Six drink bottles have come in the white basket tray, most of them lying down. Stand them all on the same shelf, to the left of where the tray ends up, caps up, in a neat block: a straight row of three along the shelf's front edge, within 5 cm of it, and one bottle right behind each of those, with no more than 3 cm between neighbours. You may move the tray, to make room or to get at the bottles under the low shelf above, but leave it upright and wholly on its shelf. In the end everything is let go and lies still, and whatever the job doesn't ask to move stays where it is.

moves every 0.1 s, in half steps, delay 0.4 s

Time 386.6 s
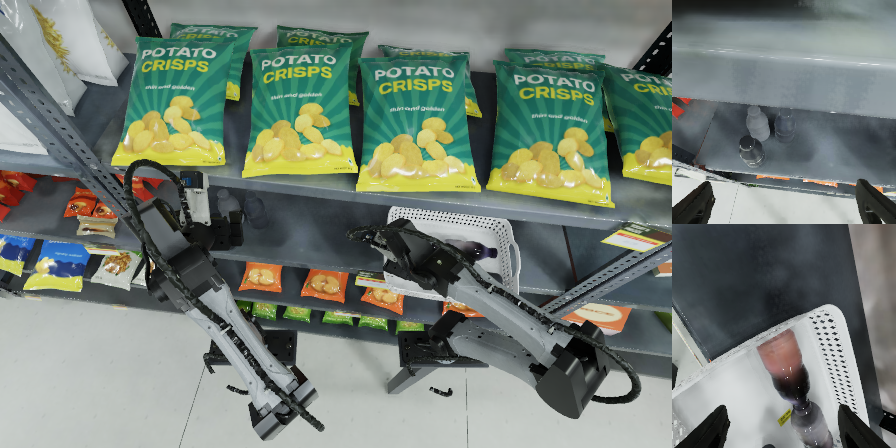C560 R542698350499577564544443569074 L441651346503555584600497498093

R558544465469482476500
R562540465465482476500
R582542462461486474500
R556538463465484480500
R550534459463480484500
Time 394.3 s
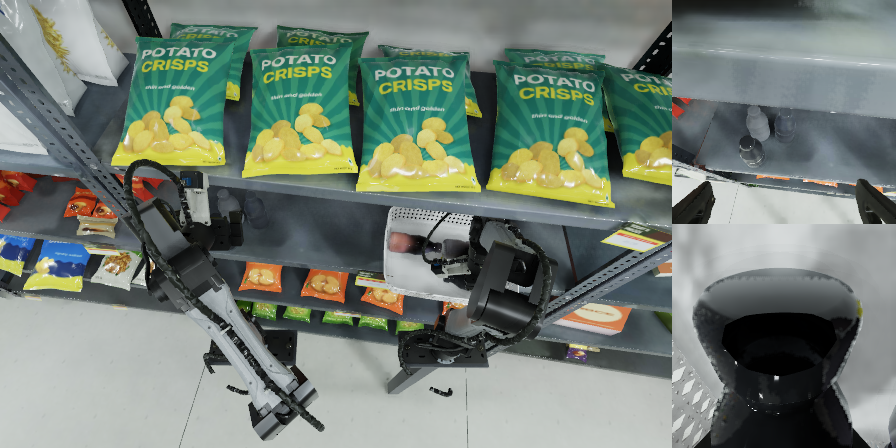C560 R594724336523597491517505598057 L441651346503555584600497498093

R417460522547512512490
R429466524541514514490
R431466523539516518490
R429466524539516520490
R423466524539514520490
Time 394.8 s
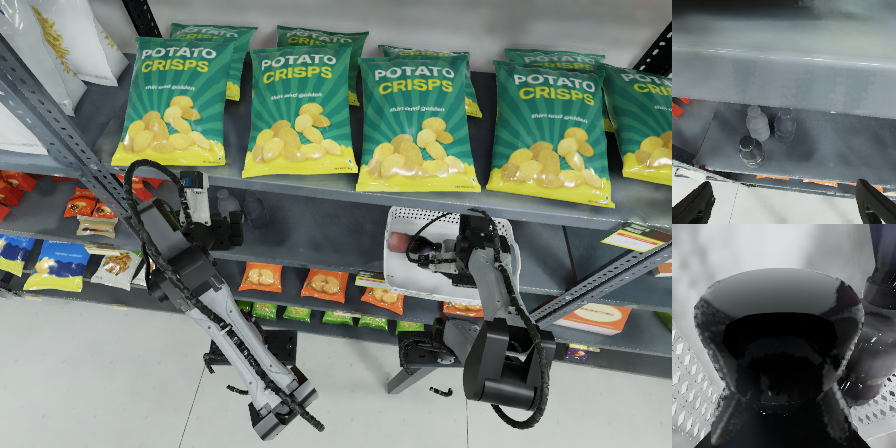C560 R582713340525595521515475596057 L441651346503555584600497498093

R423460524539516524490
R423456526539518526490
R423450528540518530490
R422442532538518532490
R420434538538518536490
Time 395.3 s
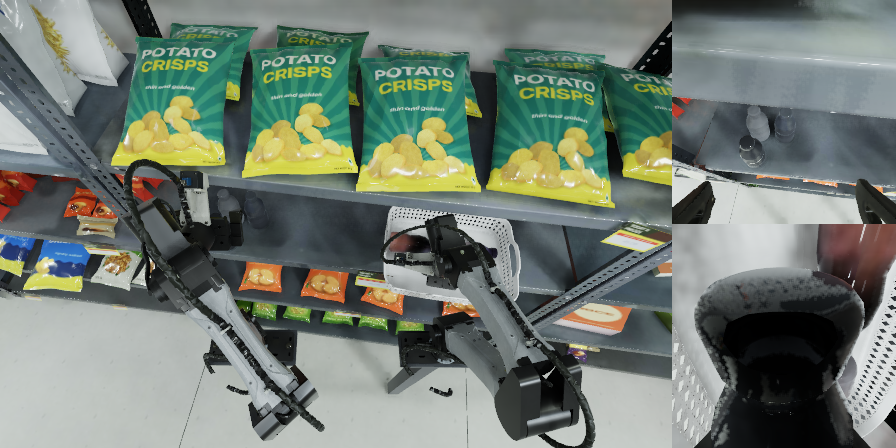C560 R565710341515591538517460590057 L441651346503555584600497498093

R414424544538518540490
R430424548538518536490
R427420552536518538490
R421418552534516540490
R405412553534512546490
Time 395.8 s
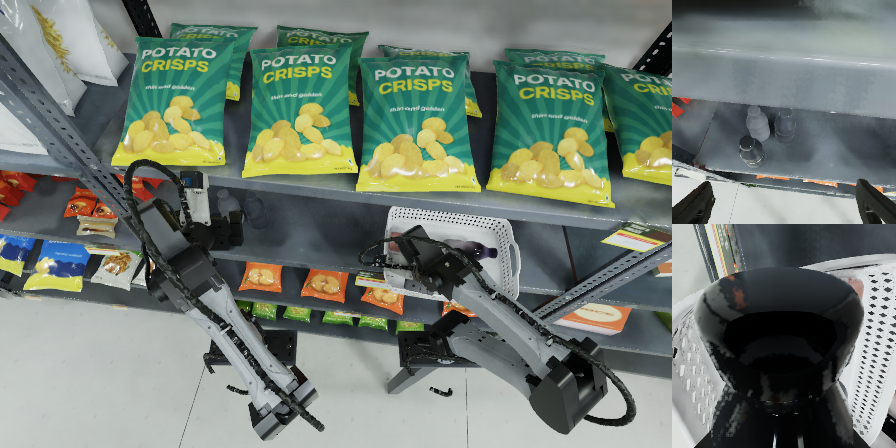C560 R550707340505588547523453585057 L441651346503555584600497498093

R418414550534512542490
R415416552534512544490
R409416553532512546490
R393414555533512550490
R409416553530512547490
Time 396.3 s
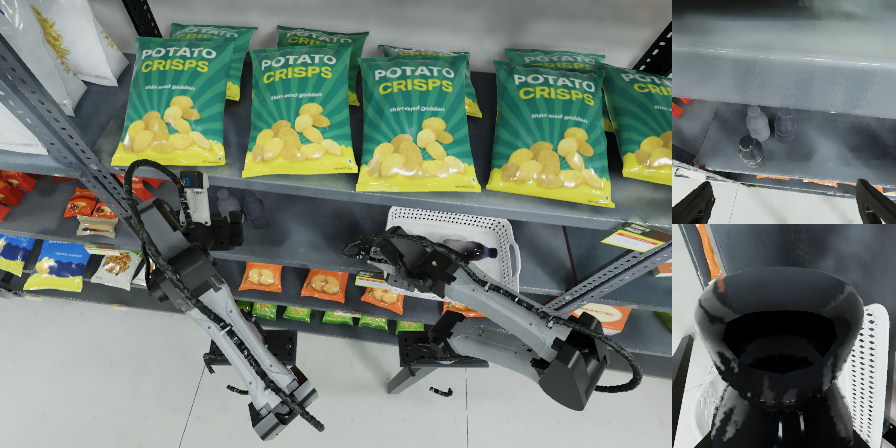C560 R538702343496585553532451581057 L441651346503555584600497498093

R405416557531512551490
R401416559529512553490
R385416560529512557490
R401416555529510553490
R397418559529510555490
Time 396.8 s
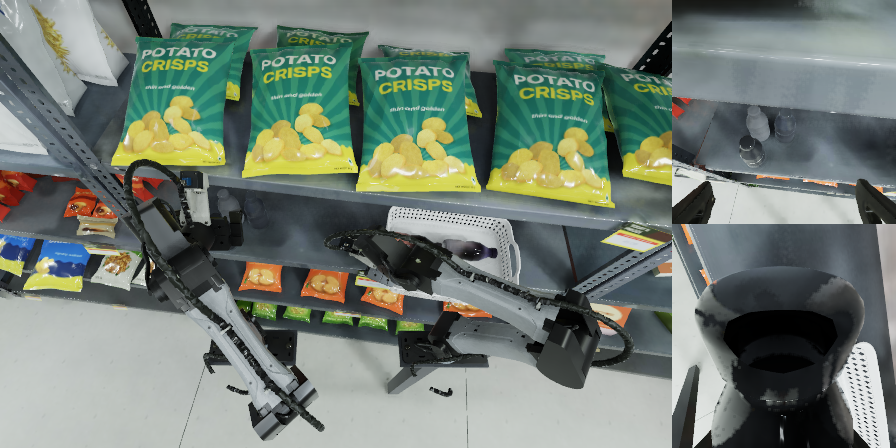C560 R526699346487581557540452578057 L441651346503555584600497498093

R393420563529512559490
R379424566529510561490
R395420559529508557490
R395416563529508559490
R389416568529510563490
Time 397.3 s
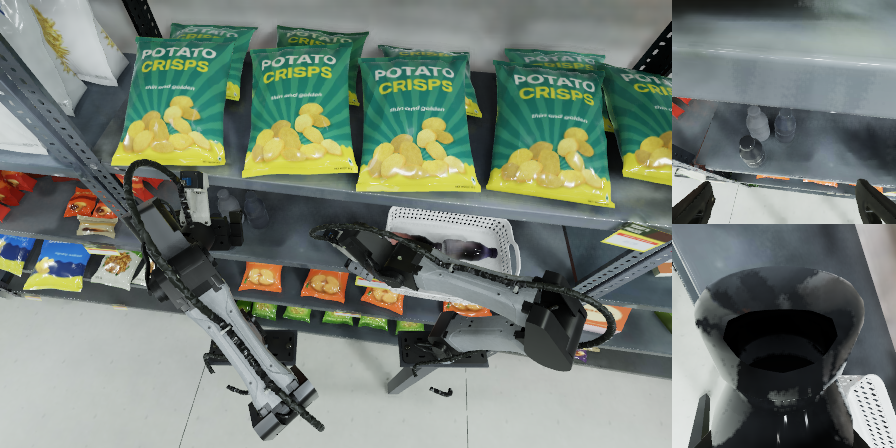C560 R513699350478577561550455574057 L441651346503555584600497498093

R378424574527508567490
R395422563525506561490
R393418565527506565490
R389416572527506569490
R380426578528504571490
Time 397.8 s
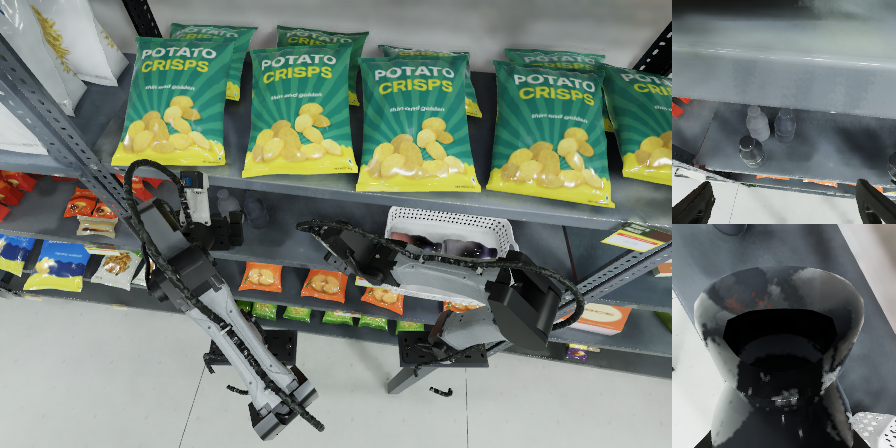C560 R500702356471571564559460571057 L441651346503555584600497498093

R399422567525504563490
R399416571527502567490
R419396564527504561490
R410404575527504565490
R406414577527504567490
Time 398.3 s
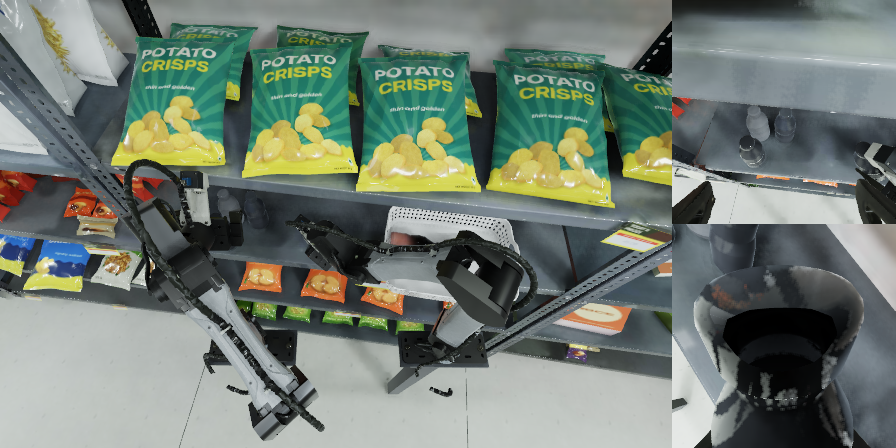C560 R487710363462565566566468568057 L441651346503555584600497498093

R413414570527502563490
R415422570527502563490
R414418574529502567490
R410422579529502567490
R423430570525502561490
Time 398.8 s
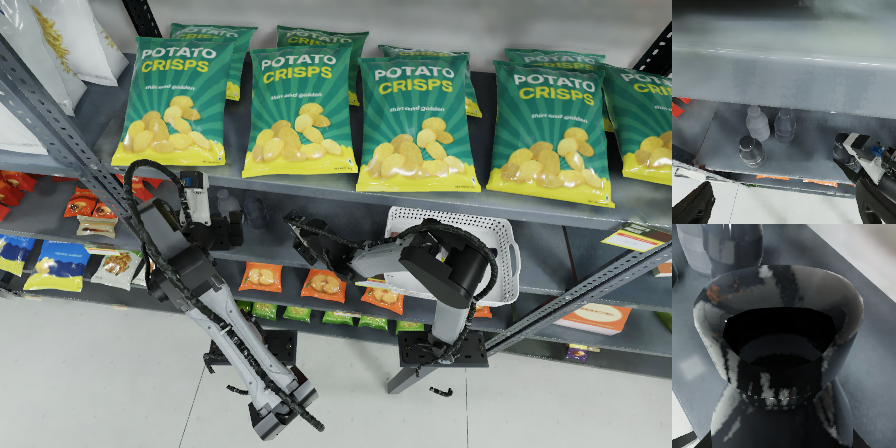C560 R478715369454557568571478567057 L441651346503555584600497498093

R445444553520500549490
R458454542518500539490
R466462536516498533490
R471468529513498527490
R477472525511498523490
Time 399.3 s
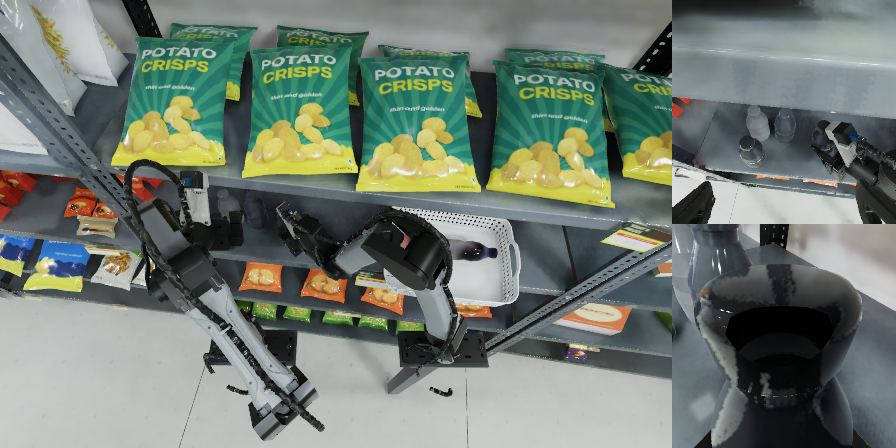C560 R466717379445541573576489564057 L441651346503555584600497498093

R481478523509498520490
R481482523509498518490
R483486521507498516490
R485492521507498514490
R489492517505498512490
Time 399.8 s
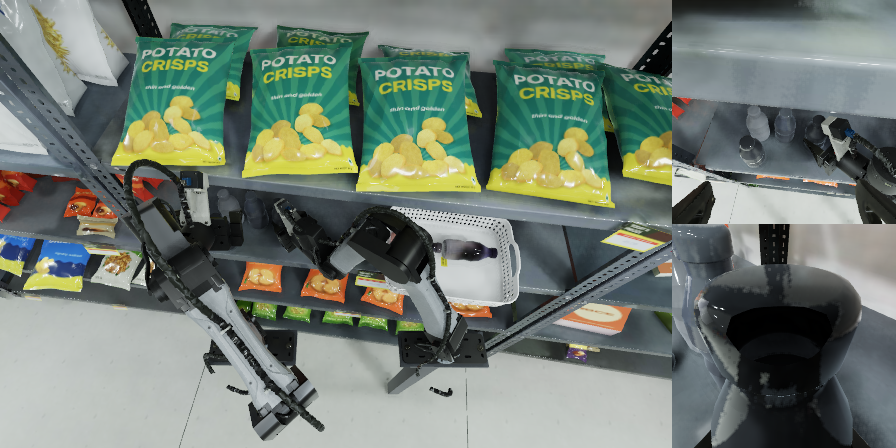C560 R462717383441531575577495563057 L441651346503555584600497498093

R493492514504498508490
R497492510502498506490
R497492510502498506490
R497492510502498506490
R497490510502498506490
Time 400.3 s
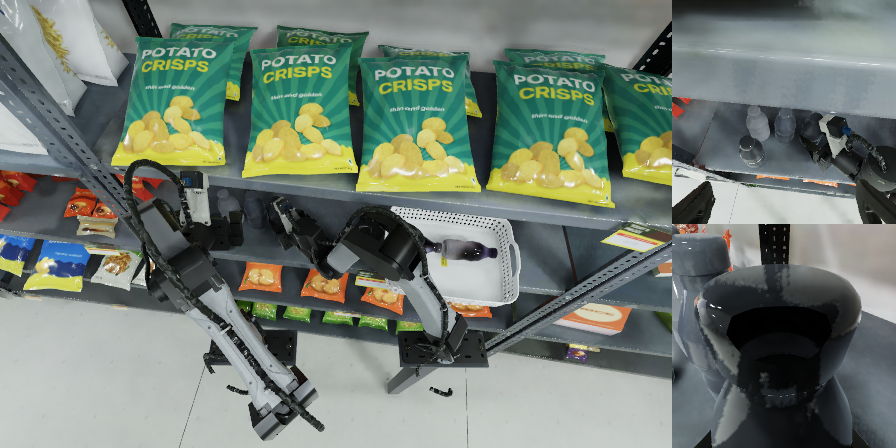C560 R460717385439526575578498563057 L441651346503555584600497498093

R496492508
R498492506
R498492504
R500492504
R500492504
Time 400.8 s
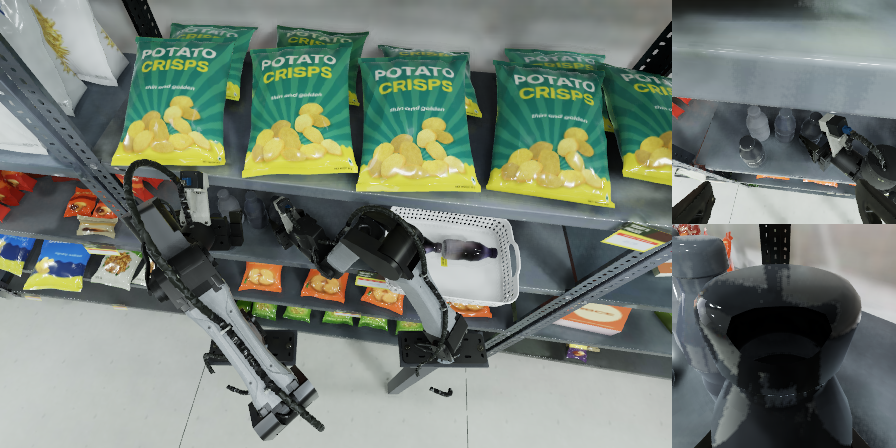C560 R459717385439525575577499564057 L441651346503555584600497498093

R500492504
R500492502
R500492502
R500492502
R498492502
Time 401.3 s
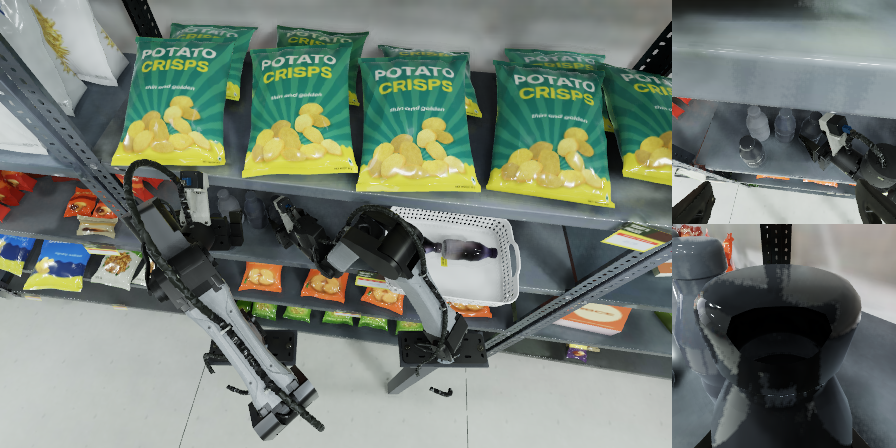C560 R459717386438525574577500564057 L441651346503555584600497498093

R498492502
R498492502
R500492502
R498492502
R500494502
R500494502
R500494502
R500494502
R500494502
R498494502
R500494502502502502515
R498494500502502500515
R498494500502500500513
hold
R502506496
R502506496
R515502479
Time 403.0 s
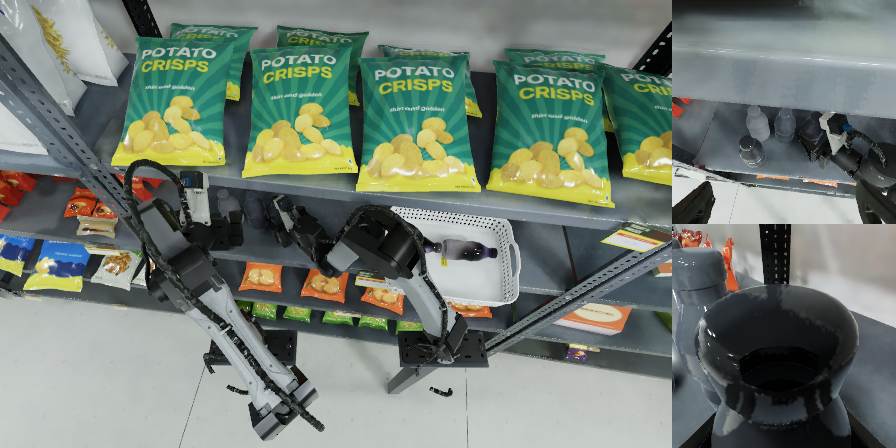C560 R459715386438523575577500564070 L441651346503555584600497498093

R530496462
R549486445498502498500
R557458441500502504500
R541440448503502510500
R548434466497508518500
R559440481489512521500
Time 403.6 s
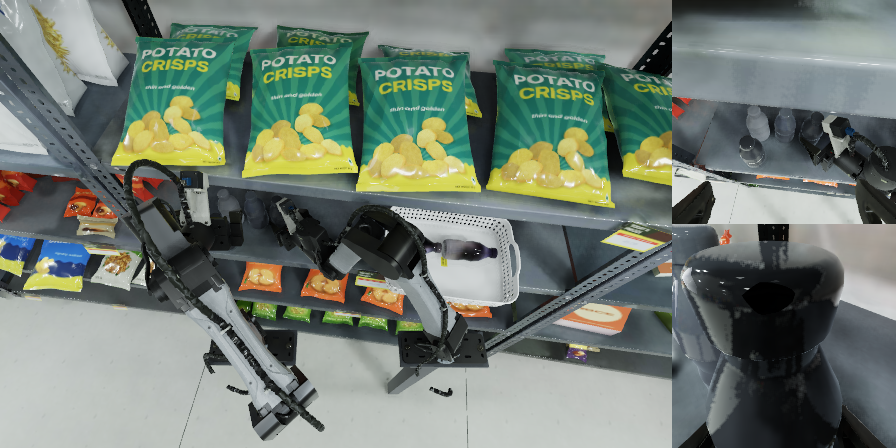C560 R463719384439527575577499563070 L441651346503555584600497498093

R575448486483516523500
R584452492479518523500
R590464497475522523500
R582480498473520519500
R582488494471520517500
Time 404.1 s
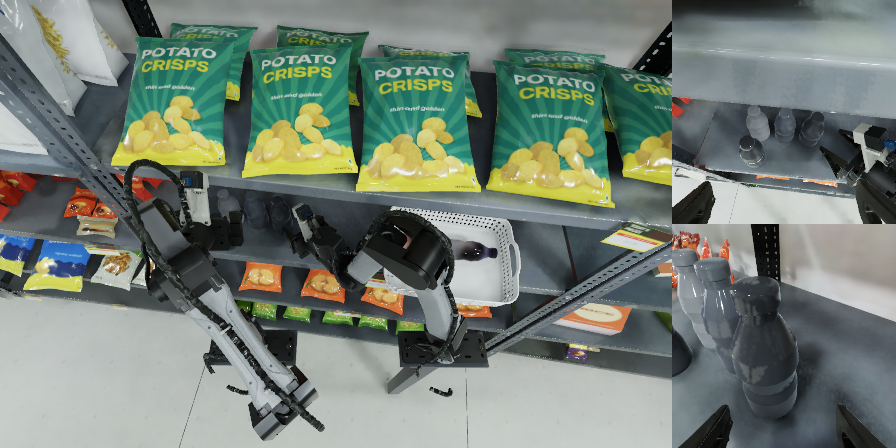C560 R473710376440525576579504561070 L441651346503555584600497498093

R586494494469520518500
R582500490471518517500
R582500490469518520500
R581504486467516520500
R573508484469514518500
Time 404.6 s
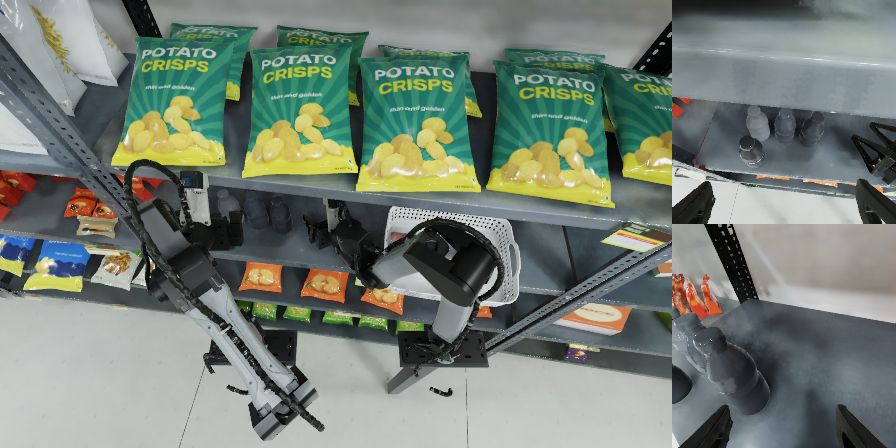C560 R489699377447524582585523548070 L441651346503555584600497498093

R577510482469514520500
R579518478467514520500
R571524478469514516500
R571524474469514518500
R573528472467516520500
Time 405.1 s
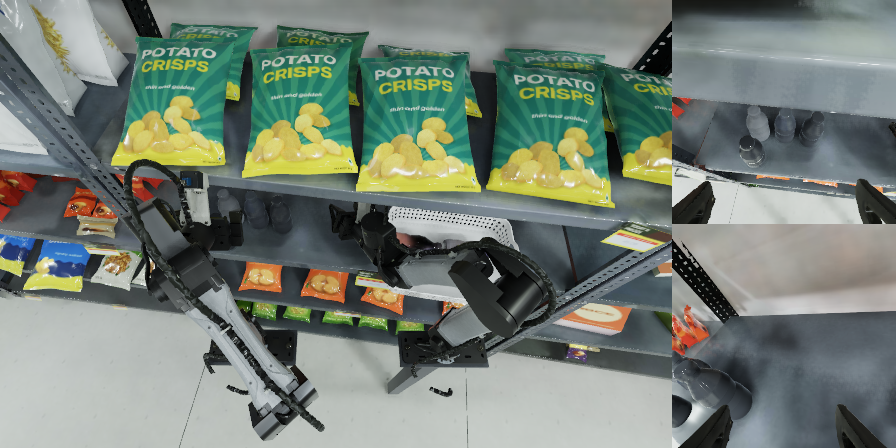C560 R506693378456527586586541531070 L441651346503555584600497498093

R567532473467514518500
R571532470467514520500
R571538468465514522500
R561542469469512520500
R558542465467514522500
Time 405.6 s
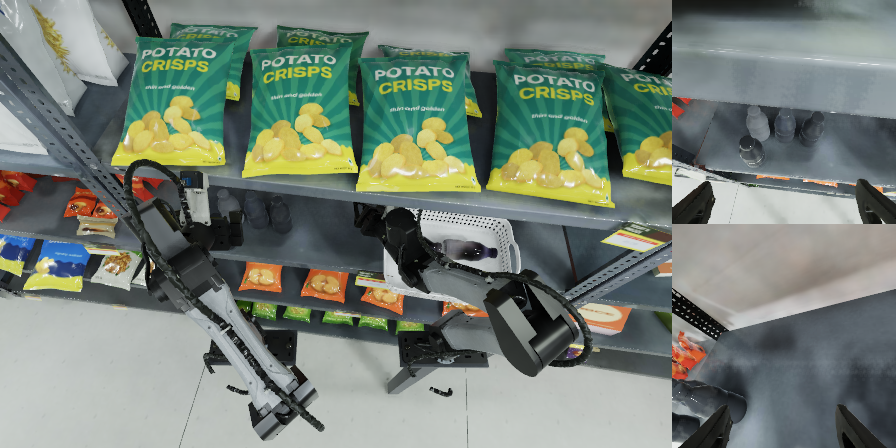C560 R522691377464531588582556514070 L441651346503555584600497498093

R562546461465516524500
R552542465469512520500
R556544461469514522500
R556550457465516526500
R542548462469512522500
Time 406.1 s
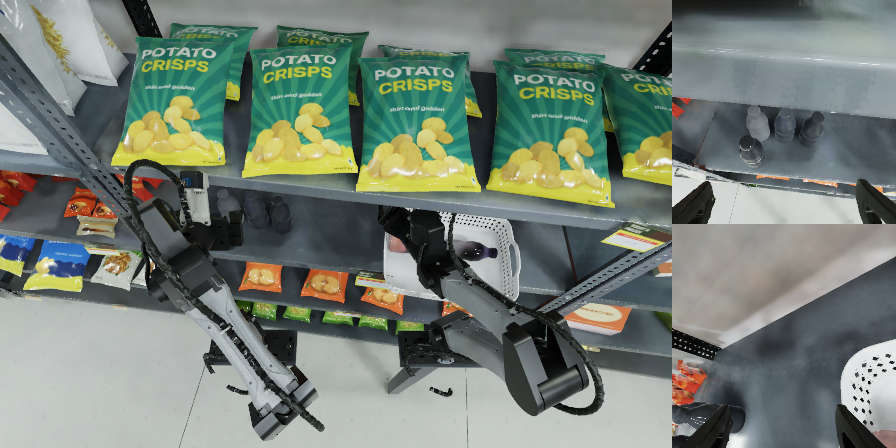C560 R536691375472536589573568495070 L441651346503555584600497498093

R546548458469514524500
R548552454465516528500
R562552449464522532500
R561552445464526534500
R551554443462524536500
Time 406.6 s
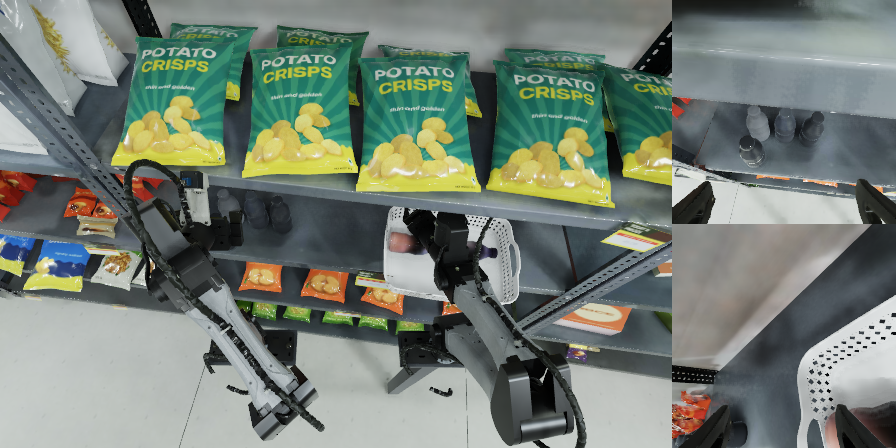C560 R550692372480543588561576477070 L441651346503555584600497498093

R545550444462524536500
R541546444464524536500
R537536448468524536500
R534532450470524536500
R532532452468524536500
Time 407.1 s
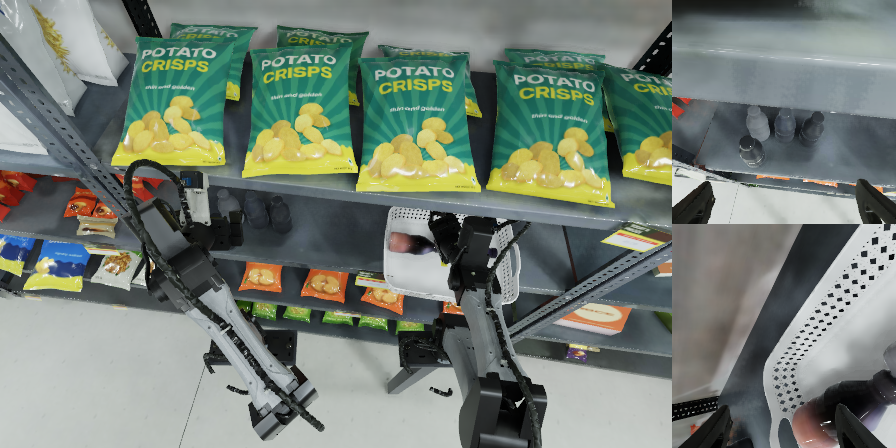C560 R566698365491554584539579453070 L441651346503555584600497498093

R512526465475514529500
R506528470475512527500
R505526474477510525500
R511524477479512523500
R503516482485508519500
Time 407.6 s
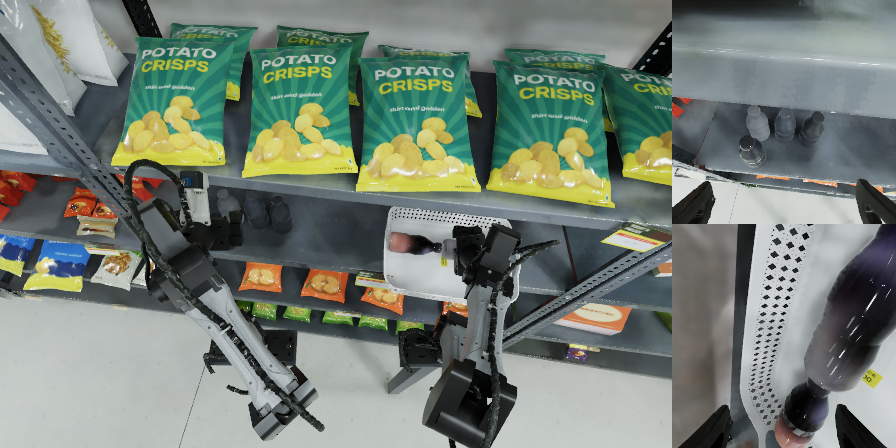C560 R579703357499566575512574434070 L441651346503555584600497498093

R494514490487504515500
R490512497487502513500
R494512502485502511500
R498514500485504511500
R496516500484502509500
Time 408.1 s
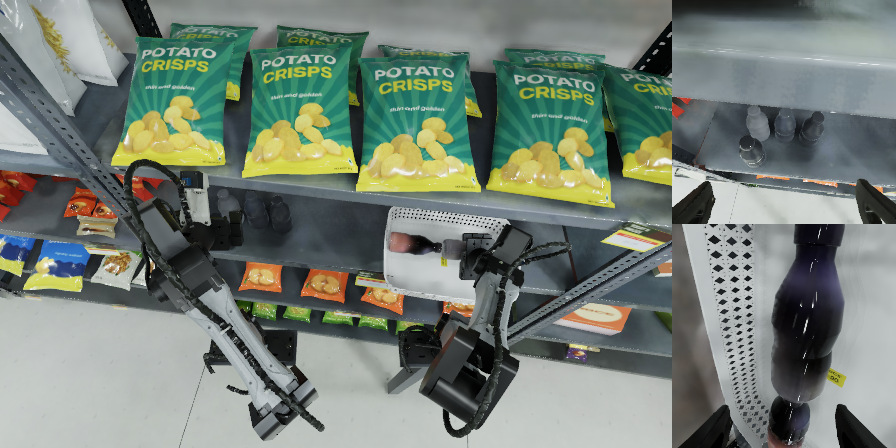C560 R583709354497575566497566425070 L441651346503555584600497498093

R498514500486504507500
R498510502486502505500
R498506500490502504500
R496502498494500502500
R494500494
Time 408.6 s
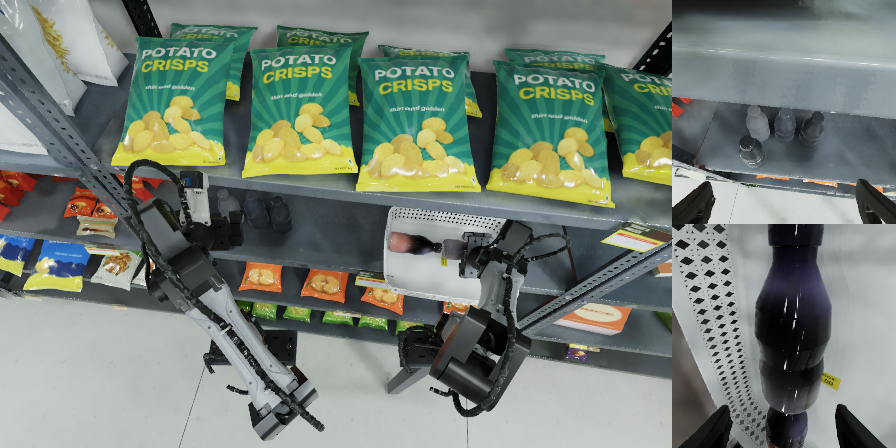C560 R584712355495580559491559420070 L441651346503555584600497498093

R492498494
R492498494
R492498494
R492498494
R494498496
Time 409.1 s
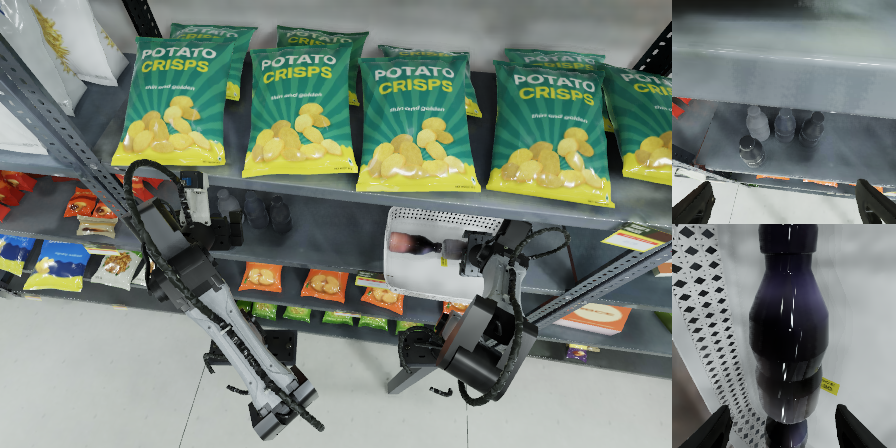C560 R585713356494583556490556417070 L441651346503555584600497498093

R494498496
R496500496
hold
hold
hold
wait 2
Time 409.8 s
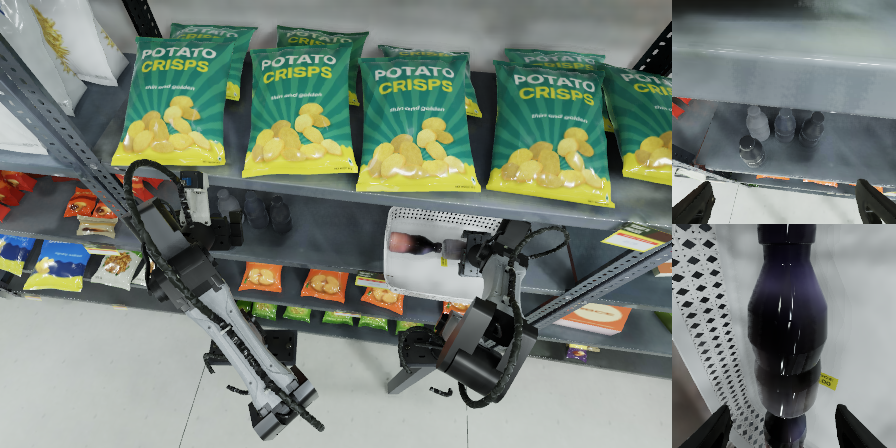C560 R584713355494583556490555417070 L441651346503555584600497498093

R503510512492498500500
R503520522484496503500
R505532528478496503500
R505534526478498501500
R507532520482500499500
R507522516488502499500
R509520514490502499500
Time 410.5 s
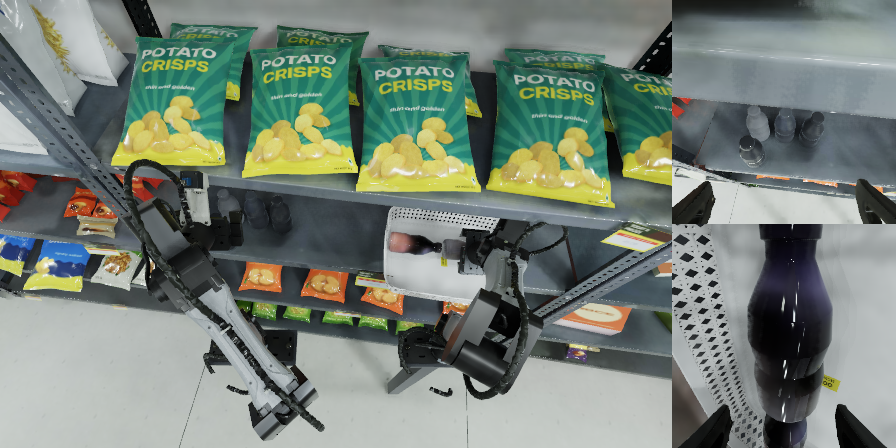C560 R583715357491586551491550414070 L441651346503555584600497498093

R507518512490502499500
R507520512490502499500
R506520510490502499500
R504522508490502499500
R504520508492502498500
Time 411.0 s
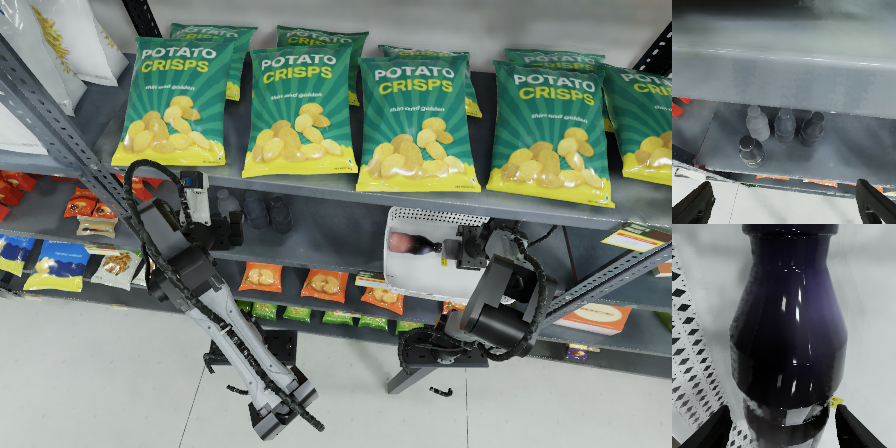C560 R584720360490591540491539408070 L441651346503555584600497498093

R504514506494500498500
R504510504
R504506502
R502506500
R502506500
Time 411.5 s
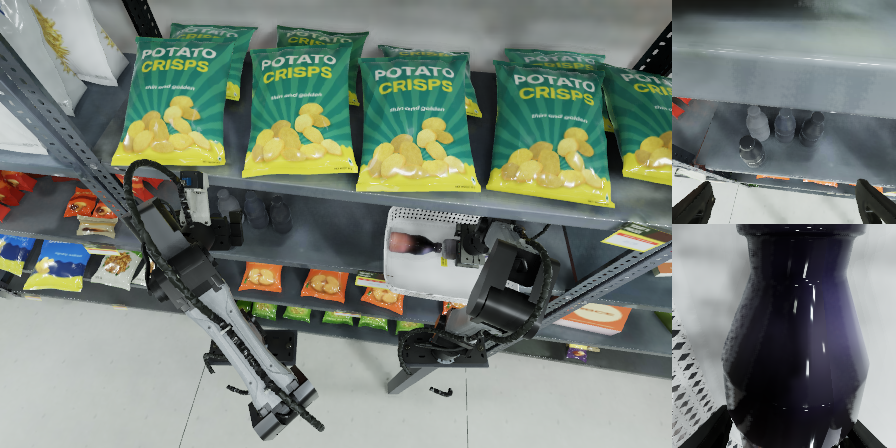C560 R584723362490593534491534406070 L441651346503555584600497498093

R502506500
R502506500
R502504502
hold
hold
hold
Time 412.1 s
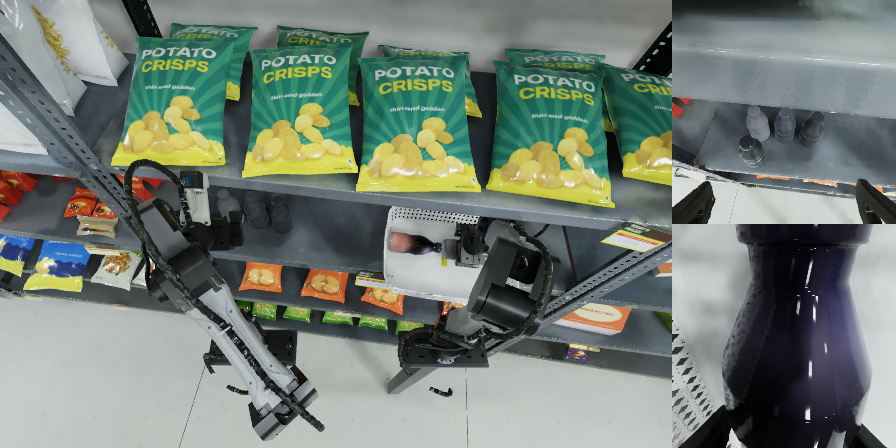C560 R584723362490594534491533406070 L441651346503555584600497498093

R500500500500500500469
R500500500500500500469
R500500502500500500482
R500500500500500500483
R500500500500500500483
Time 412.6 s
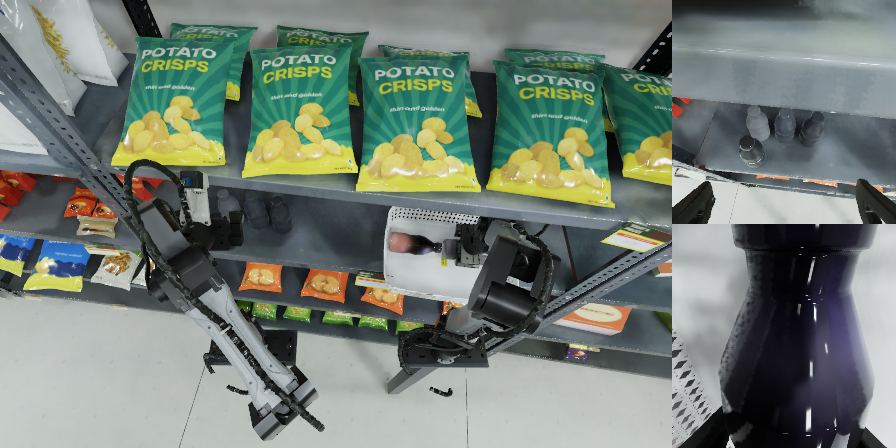C560 R584724362490594533491532406064 L441651346503555584600497498093

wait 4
R500482492510500499490
R499466486518500499490
R494440470530496494490
R490420462540492490490
R478416455543484486490
R468422454543478482490
R454440460537472480490
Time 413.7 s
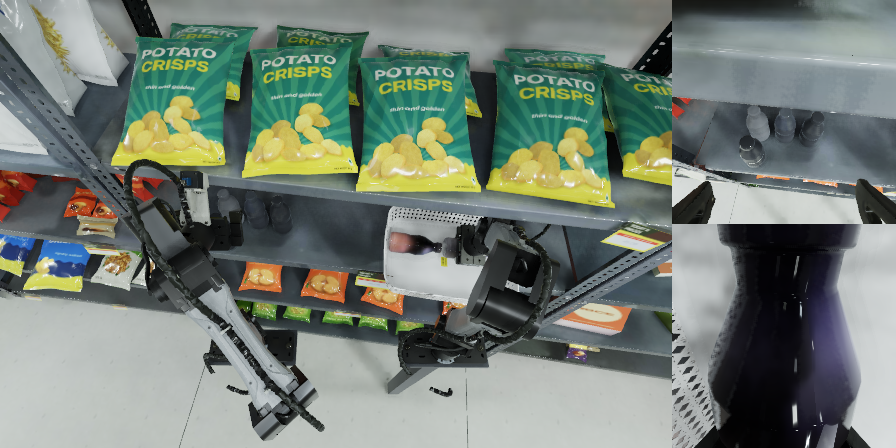C560 R585722361492593537491536407057 L441651346503555584600497498093

R446452467535468478490
R437462483531462478490
R428464498531458476490
R423464512531456478490
R423462520533458478490
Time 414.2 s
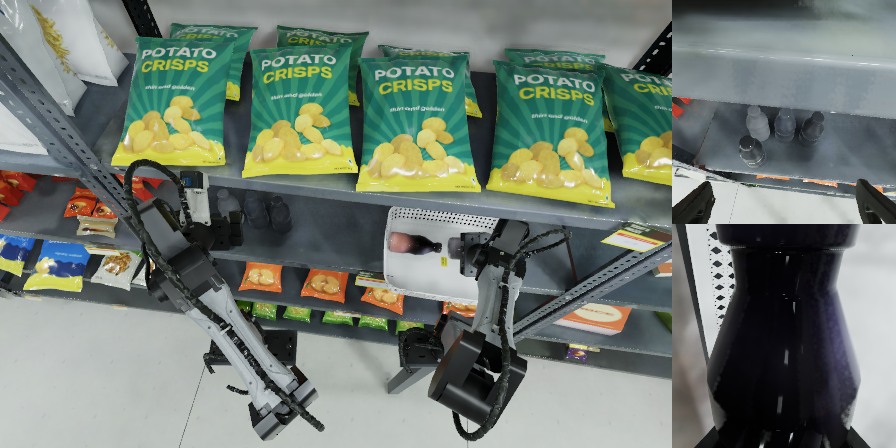C560 R581705353500579561503561421057 L441651346503555584600497498093

R427462526533462478490
R430454534535464478490
R454454536533478484490
R456448540535480486490
R448444543537480486490
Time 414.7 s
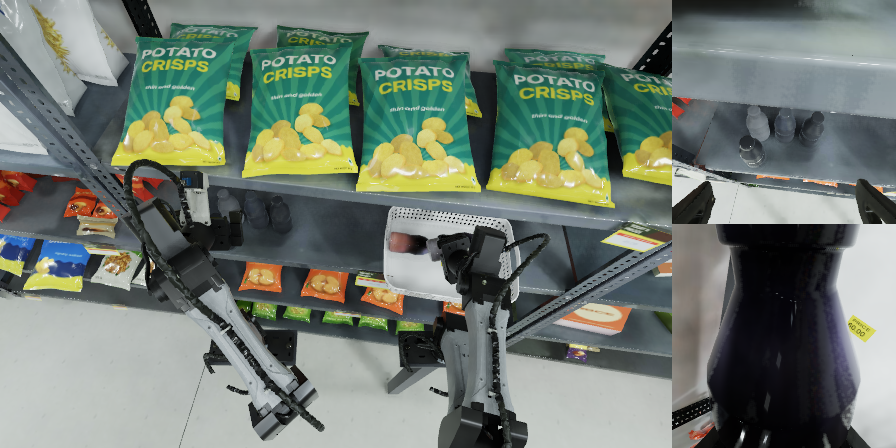C560 R565699351489568572532571437057 L441651346503555584600497498093

R450446539535482488490
R442442539537480488490
R442438541541482488490
R444436541540484490490
R436434541542482490490
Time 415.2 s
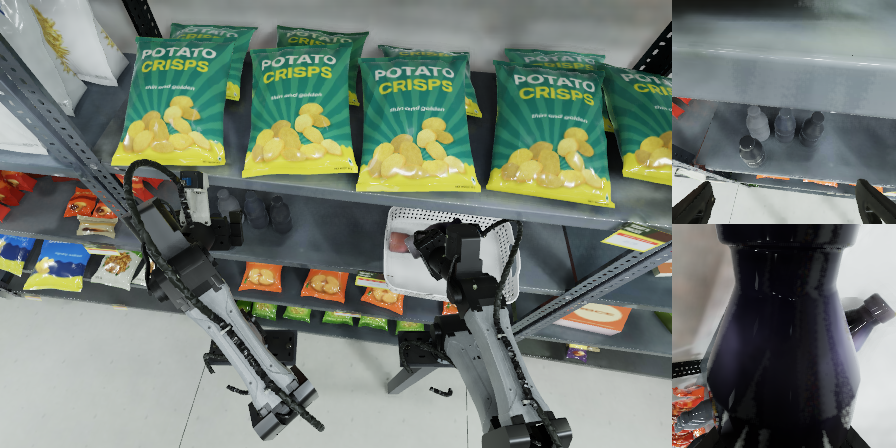C560 R551696353478563574553572455057 L441651346503555584600497498093

R432430541544482490490
R430426540546482490490
R424422540548482492490
R422418542550482493490
R418416542550482495490
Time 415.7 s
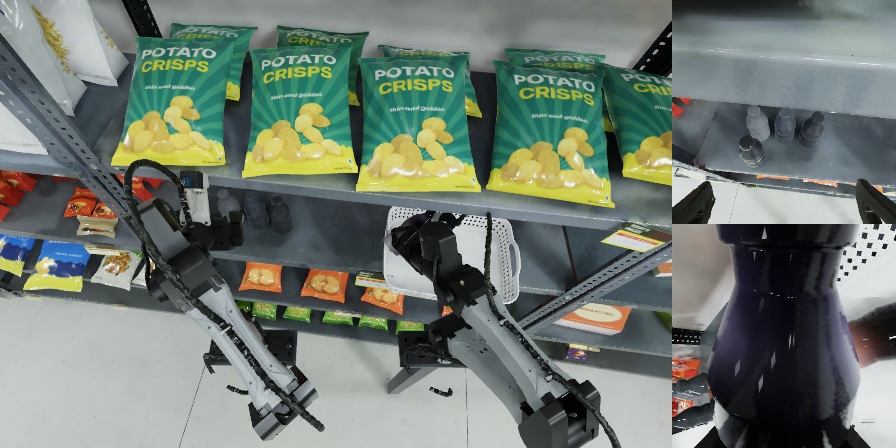C560 R538695355471559575566569471057 L441651346503555584600497498093

R412418542550482497490
R408418541550484499490
R402420539550482501490
R430420536542490508490
R430422534543490510490
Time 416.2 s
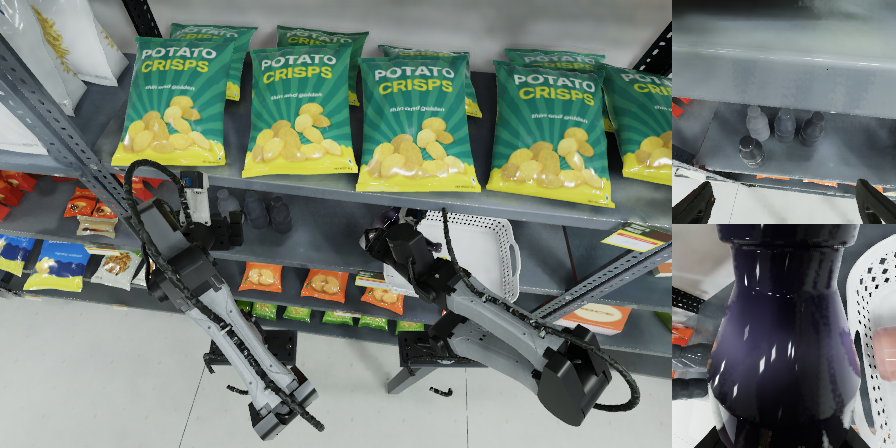C560 R523696357464556574579561492057 L441651346503555584600497498093

R424426532544490508490
R403436529544484504490
R423436526538488508490
R423432526541490510490
R419432526543490510490
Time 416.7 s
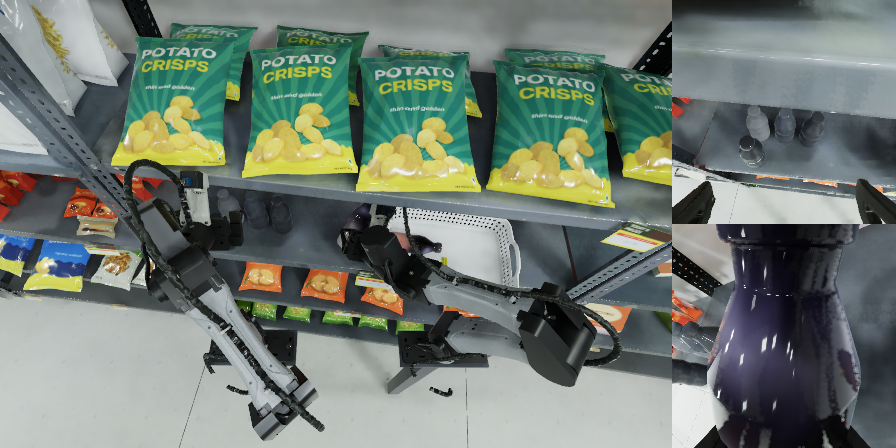C560 R509696359459550576584553511057 L441651346503555584600497498093

R401440523542486508490
R421442520537490510490
R423442520539490512490
R419442520541490512490
R405450519541486510490
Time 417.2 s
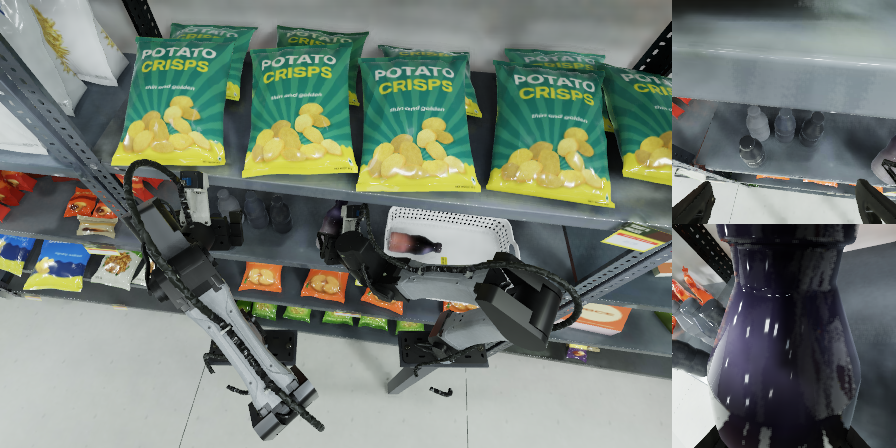C560 R494699360453546576586543527057 L441651346503555584600497498093

R423446516535490512490
R425446518537490514490
R421448518539490514490
R407460519541488512490
R427458514535490512490
